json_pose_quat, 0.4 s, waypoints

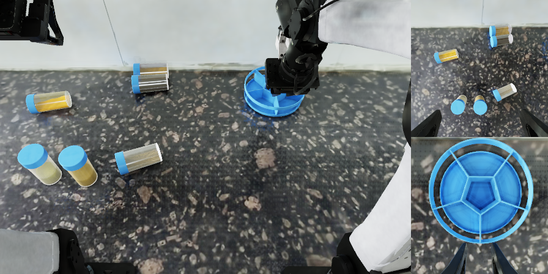R 389 -161 83, 33 1 -94, 1 -100 -1, 30. L 275 269 302, 48 -2 -87, -1 -100 2, 95. Camera -78 -1 547, 59 2 -81, 2 -100 -1
{"right": {"position": [0.389, -0.161, 0.083], "rotation": [0.005, -0.986, -0.003, -0.169], "gripper": 0.030}, "left": {"position": [0.275, 0.269, 0.302], "rotation": [0.009, 0.968, -0.005, 0.250], "gripper": 0.095}}

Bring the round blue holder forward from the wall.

{"right": {"position": [0.395, -0.161, 0.066], "rotation": [0.002, -0.986, -0.001, -0.166]}, "left": {"position": [0.285, 0.269, 0.292], "rotation": [0.010, 0.965, -0.046, 0.258]}}
